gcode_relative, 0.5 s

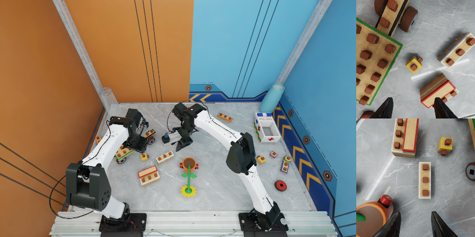R 312 77 129, -21 43 -88, 86 51 4, 41. L 297 255 139, 17 -5 -98, -36 -93 -1, 55. Camera -135 58 871, 65 1 -76, 0 -100 -1

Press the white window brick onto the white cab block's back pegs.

T1 G91 G1 X-9.8 Y-77.0 Z-4.0 A0.4 B-0.2 C0.1 S40.8
T2 G91 G1 X3.8 Y-93.5 Z-38.3 A2.0 B7.2 C-28.2 S55.4
